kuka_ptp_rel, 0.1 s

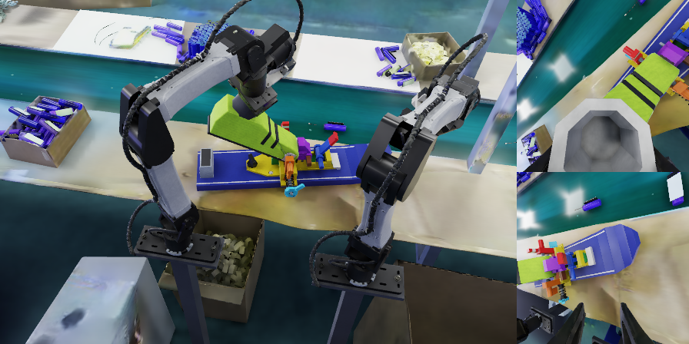R joints -29 82 72 -71 -35 -19, 281 -268 189, 40 43 -81, -2 -88 -48, 38. L joints -39 82 92 -79 -24 7, 274 86 265, 51 11 -85, -54 -73 -42, 67. Camera -579 -89 970, 66 12 -74, 19 -98 0

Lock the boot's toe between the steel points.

R: GRIP(38.5)
L: PTP_REL {A1 -0.63, A2 1.39, A3 1.69, A4 -1.35, A5 -0.66, A6 -0.47}
L: GRIP(26.0)
